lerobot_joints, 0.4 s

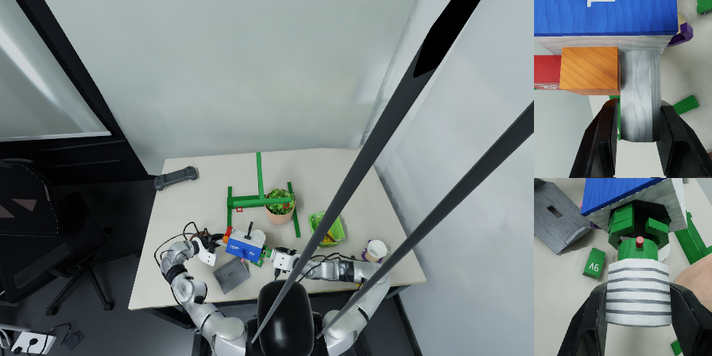R joints -82 -67 77 -39 69 32 -18, 274 -4 138, 55 64 -54, 83 -33 46, 41. L joints -65 55 -29 83 -5 -92 -62, 346 199 149, 47 -73 -49, -44 29 -85, 24. Camera -59 41 1023, 62 -3 -78, -6 -100 -1
{"right_j1.pos": -81.6, "right_j2.pos": -66.7, "right_j3.pos": 77.4, "right_j4.pos": -39.3, "right_j5.pos": 68.7, "right_j6.pos": 31.9, "right_j7.pos": -18.3, "right_grip.pos": 49, "left_j1.pos": -65.1, "left_j2.pos": 55.4, "left_j3.pos": -28.7, "left_j4.pos": 82.8, "left_j5.pos": -4.7, "left_j6.pos": -91.7, "left_j7.pos": -62.3, "left_grip.pos": 29}

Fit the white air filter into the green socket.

{"right_j1.pos": -83.3, "right_j2.pos": -63.1, "right_j3.pos": 76.9, "right_j4.pos": -38.3, "right_j5.pos": 72.2, "right_j6.pos": 35.0, "right_j7.pos": -21.9, "right_grip.pos": 0, "left_j1.pos": -65.0, "left_j2.pos": 55.4, "left_j3.pos": -28.6, "left_j4.pos": 82.8, "left_j5.pos": -4.9, "left_j6.pos": -91.3, "left_j7.pos": -62.6, "left_grip.pos": 0}
